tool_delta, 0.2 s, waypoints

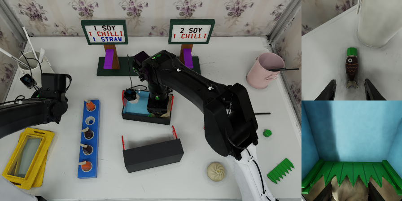R 29 684 354, 6 100 -1, 13 1 99, 48. L -391 672 377, -57 66 48, 65 0 76, 45. Camera 717, 0 87 49, 100 0 0

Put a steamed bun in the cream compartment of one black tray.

R495501501500498501497 L500500500500500500499
